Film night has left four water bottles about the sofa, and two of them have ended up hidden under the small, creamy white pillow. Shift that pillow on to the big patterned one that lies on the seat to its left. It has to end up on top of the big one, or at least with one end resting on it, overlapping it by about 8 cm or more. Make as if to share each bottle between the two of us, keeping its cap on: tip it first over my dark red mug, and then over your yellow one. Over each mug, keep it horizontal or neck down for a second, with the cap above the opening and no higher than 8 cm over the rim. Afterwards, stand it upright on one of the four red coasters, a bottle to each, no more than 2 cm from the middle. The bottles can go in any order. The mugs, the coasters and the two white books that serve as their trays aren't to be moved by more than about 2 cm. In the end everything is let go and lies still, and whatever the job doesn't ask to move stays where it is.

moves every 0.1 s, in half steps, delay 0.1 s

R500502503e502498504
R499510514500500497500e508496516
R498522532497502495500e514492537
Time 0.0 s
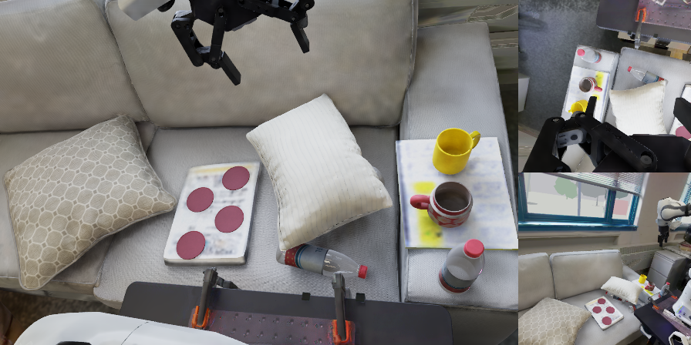C555 R482588341526594478403525492084e444512239

R494538552495504491500e521486563
R491556575494506485500e529484592
R488574595495506481500e532484620
R480594612493506477500e530488645
R471612623494504472500e523498670
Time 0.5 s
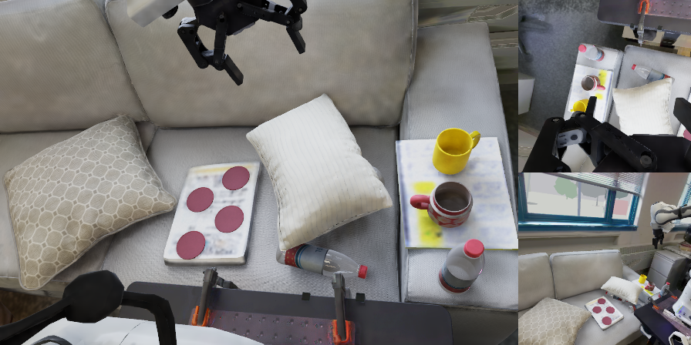C555 R480596350531592476405530493084e447511249

R462632631494504469500e511510688
R451650632497502465500e493526701
R439670631498500460500e471546710
R429688625502498458500e449568711
R416704615505494458500e428590706
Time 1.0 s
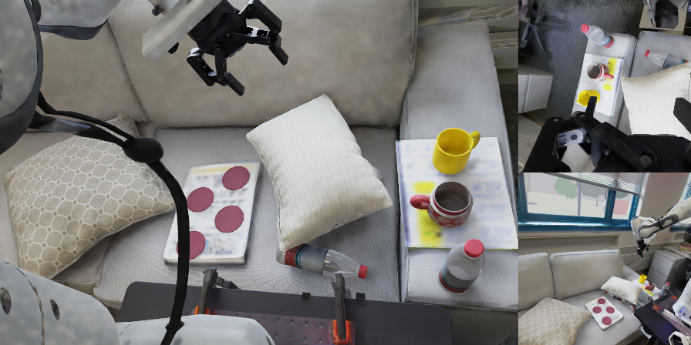C555 R471622370548584474412547492084e447513279

R410716602509488456500e405610693
R410726587513484454500e386630675
R411730570515480456500e373648652
R413732551518478458500e363662626
R418730535521474461500e360672598
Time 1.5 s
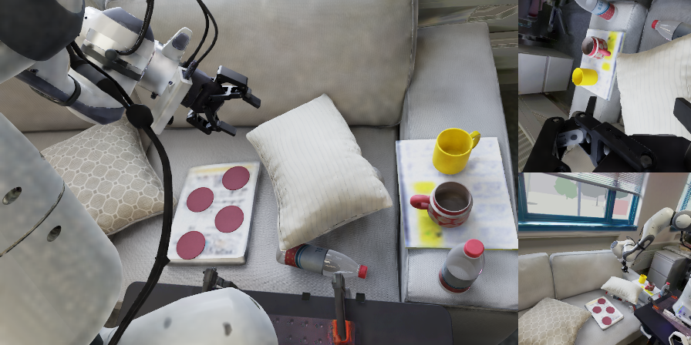C555 R453663383569571484428568487084e431532310

R428722519523470465500e361676571
R438712507525468469500e367676545
R451696497524468473500e379672521
R462678490523468478500e392662503
R472658488519470482500e408648490
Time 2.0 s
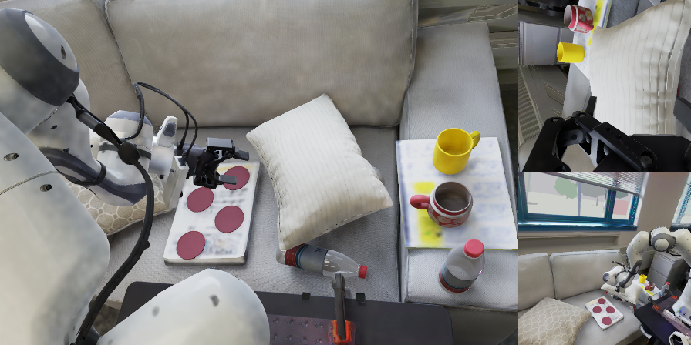C555 R439703381582557505444581484084e408561322

R480636489518472487500e424632483
R488610493516476490500e439610480
R494582498513480493500e457586481
R498552503509486495500e471558485
R498526509508490496500e485534490
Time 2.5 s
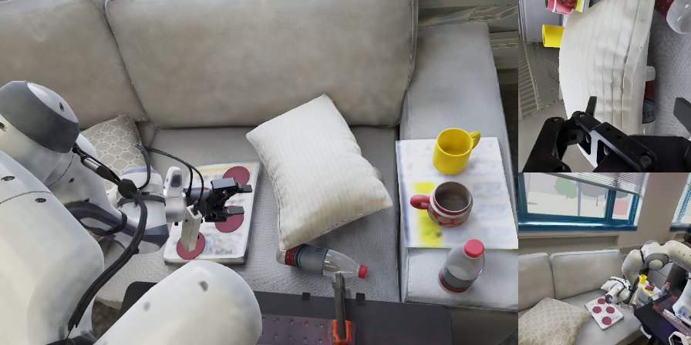C555 R436727375584550521453586483084e396582320

R499510514507494498500
R499500514506496499500
R501498511
R502498507
R503498505
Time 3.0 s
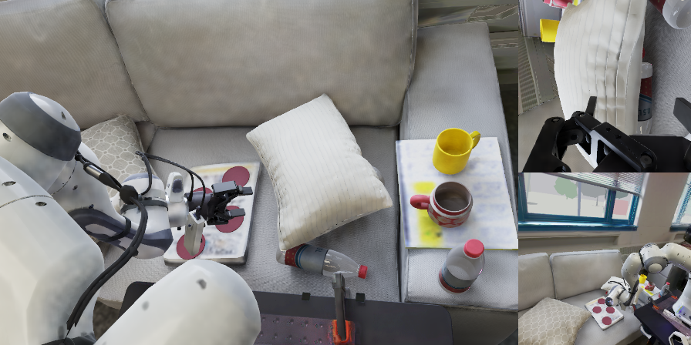C555 R435729376584549524454587483084e394585319

hold
hold
hold
hold
hold
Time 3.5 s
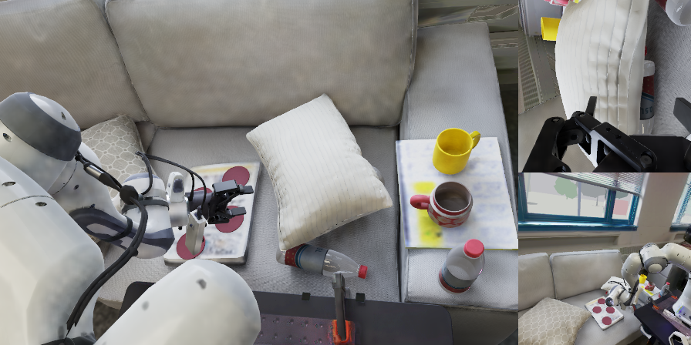C555 R436729377584548526454588484084e394585319

hold
hold
hold
hold
R525510504500500500478
R545520511500500500478
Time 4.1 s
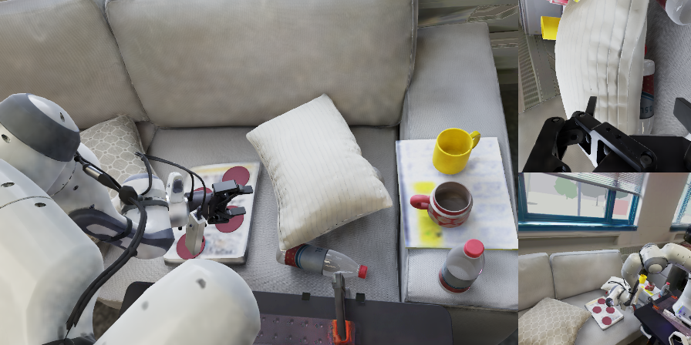C555 R436729377584548526454588484083e394586319

R545520508500500500481
R549526509497502500490
R544528509
R540528511
R534526515
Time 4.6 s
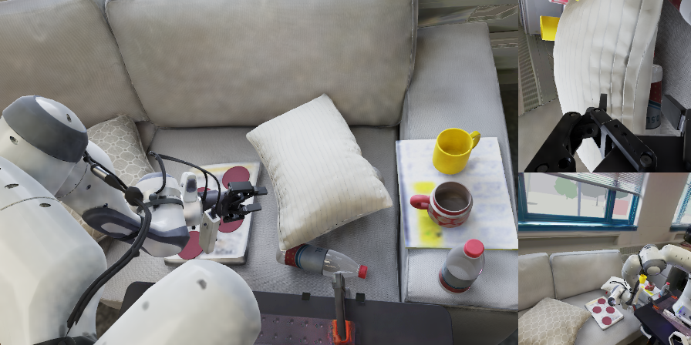C555 R444732378584547526455588484062e395589320

R529526515
R517520514
R513520513
R511518512
R514518511
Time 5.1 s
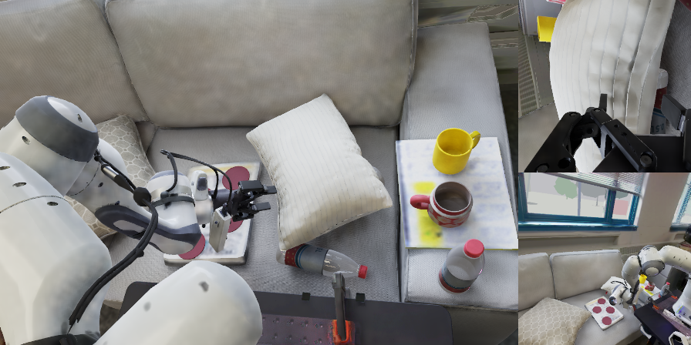C555 R449735380584548526455588484062e397591322

R517518511
R517520511
R512516510
R505514509
R501512508
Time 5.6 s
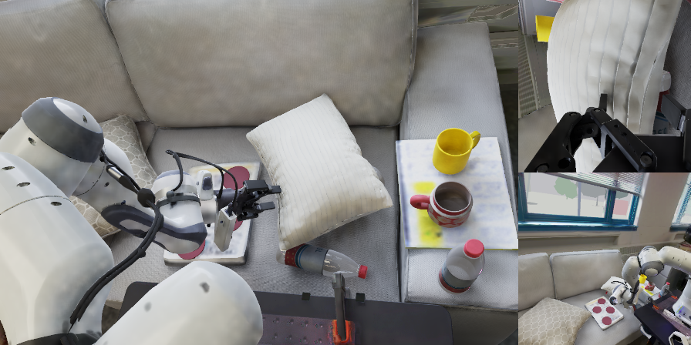C555 R451736380584548526455588483062e398593322

R501510508
R502510507
R502508507
R502508504
R502508501
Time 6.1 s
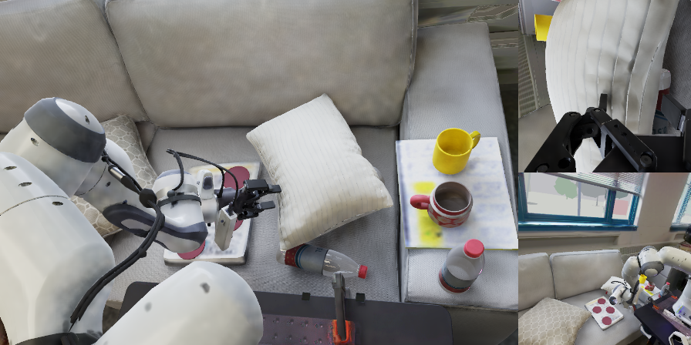C555 R451737381584548526455588484062e398594323

R501506498
R500504497
hold
hold
hold
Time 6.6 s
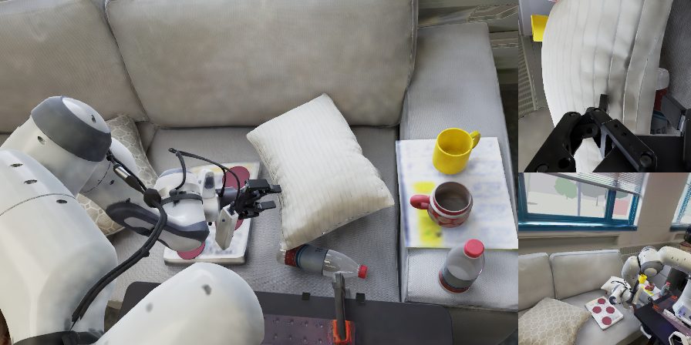C555 R451738382584549525454587484062e400594324

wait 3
R500496500
R500496500
R500496500501500498460
R500496500501500498460
R500496500501500498460
R500496500501500498460
R500496500501500498460
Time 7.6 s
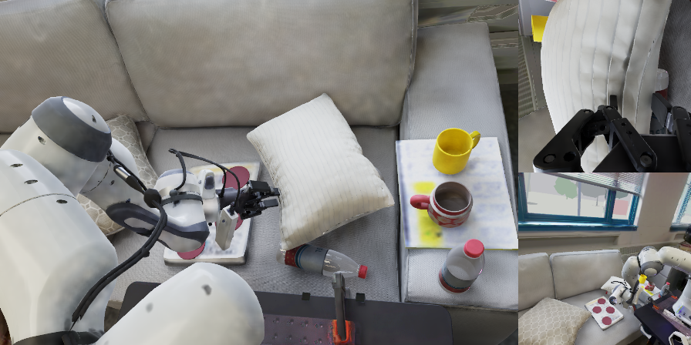C555 R451738381584549525454587484038e400594324

R500496500501500498467
R499496502500500500472
R499496502500500500474
R499496502500500500474
R499498502500500500474
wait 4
R499484502
R499470502
R500440500501500498490
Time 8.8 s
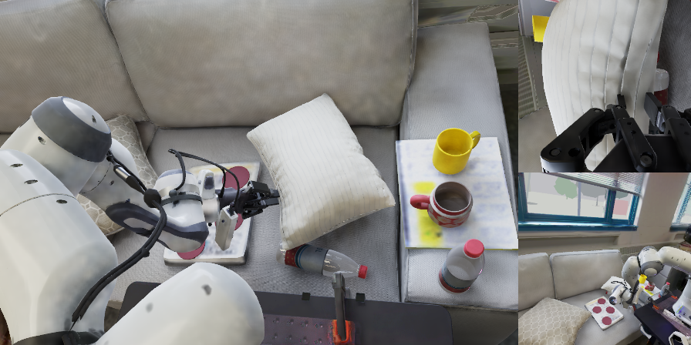C555 R451737381584548525454588484026e399593323

R501412498
R502380497502498491490
R503358493503498487477
R503340490503498480478
R504332485504498475480
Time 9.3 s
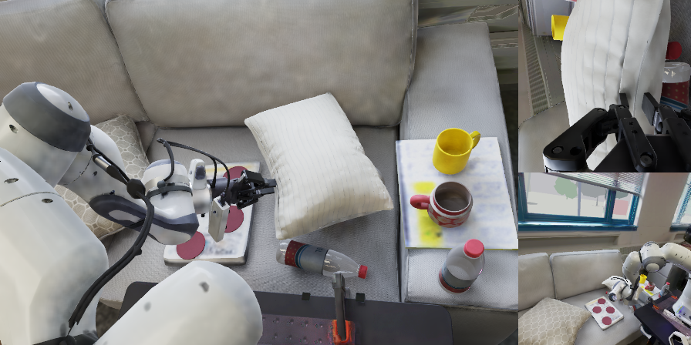C555 R451723383586544526458590487019e397584321

R502344481503500477482
R505356478503500477484
R509396479501500483485
R512432482499502489485
R512462484497502495490
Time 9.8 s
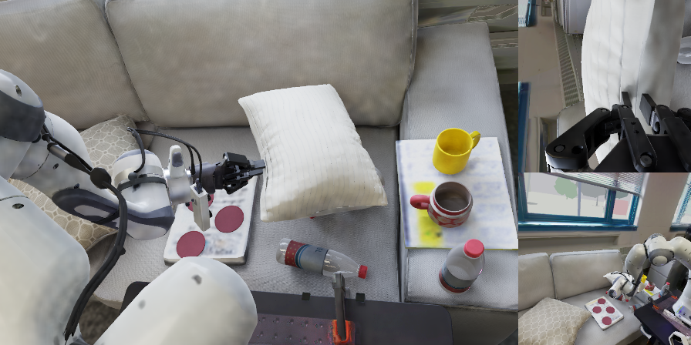C555 R450701383590532529470595490015e394570316

R514474488
R513478490
R511478493
R508480493
R504484495
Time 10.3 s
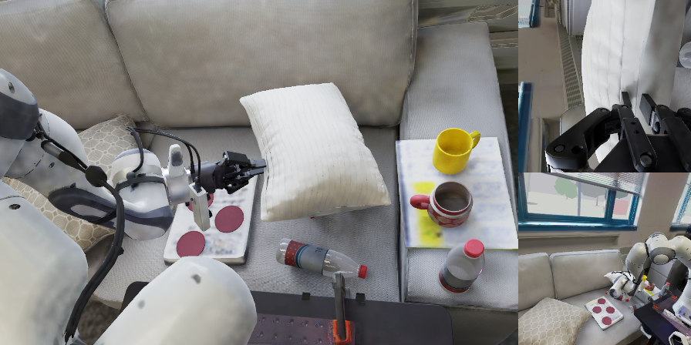C555 R451699382591531528471595489015e394568315

R500490497
R497496498
hold
hold
hold
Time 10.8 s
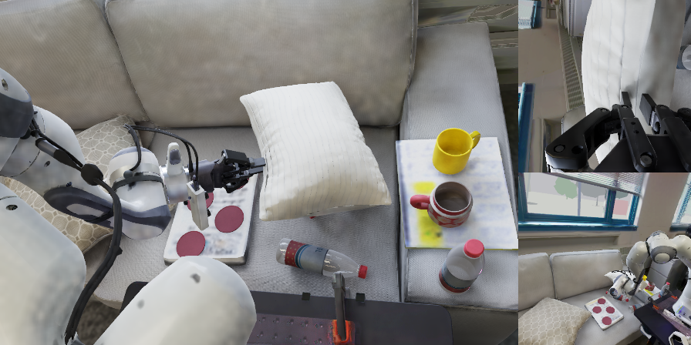C555 R451696381591531528471595489015e394566314

R503504502
R503504502
R503504502
R500504503
R500504503
R500504503
R479496504501494498490
R458488505501486498490
R431478506503478500490
R408466509504472498490
R400458507504470498490
R426462503504476498490
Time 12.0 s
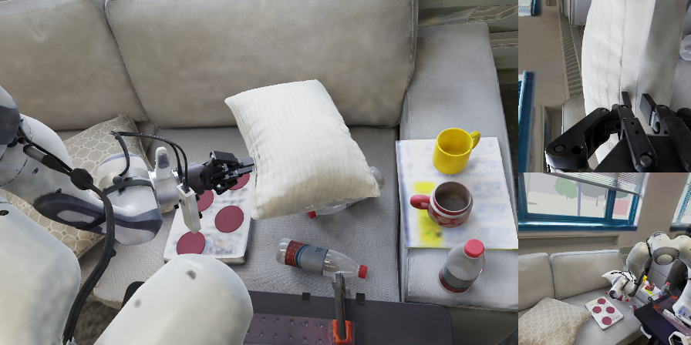C555 R443695382589530535473595487015e391566310

R428460501503476500490
R428460501503476500490
R419458502503474500490
R436464500502480501490
R429464499502478501490
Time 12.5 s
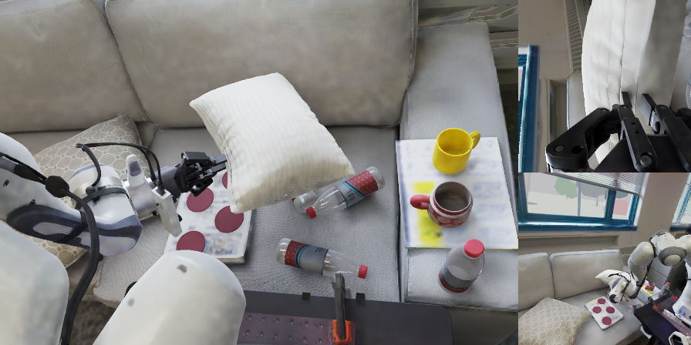C555 R428689384583528548477596484015e387562303

R425462501502474501490
R413458503503472500490
R432464499502478501490
R427466498502476501490
R422468499502474501490
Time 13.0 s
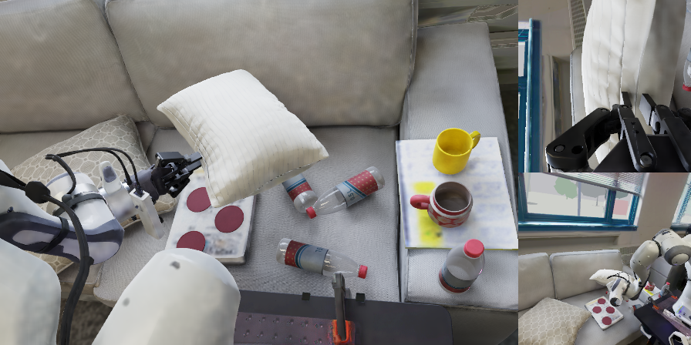C555 R415685384576527559480596482015e385558298

R411466503501470498490
R430470501501478498490
R423472500501476498490
R419474502501474498490
R405474506501470498490
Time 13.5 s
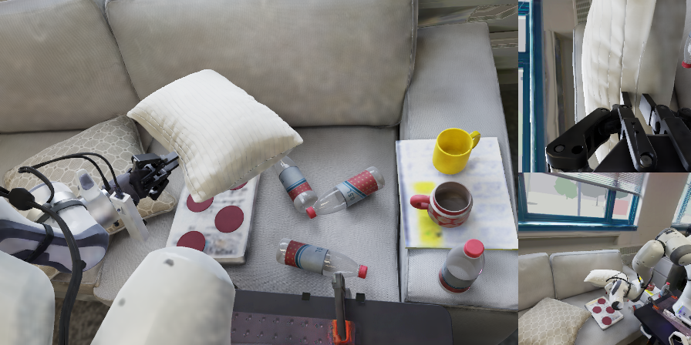C555 R402681385568526569483597481015e384556293

R425478504500476500490
R417478505500476500490
R411480508500474500490
R397482510501470498490
R416486509501474498490
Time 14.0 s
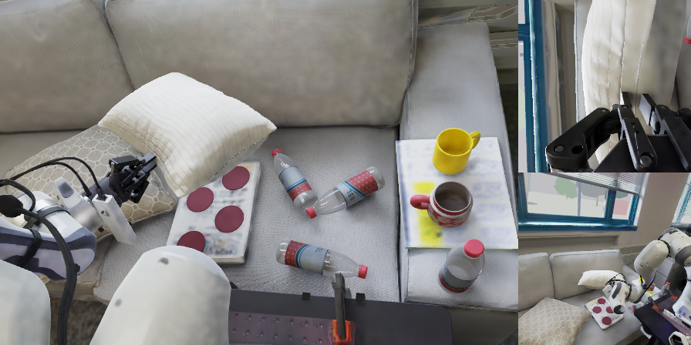C555 R388678385557525578487597479015e382555289

R413490507501474498490
R408492509501472498490
R394494510501468498490
R416498509500476500490
R410502510500474500490
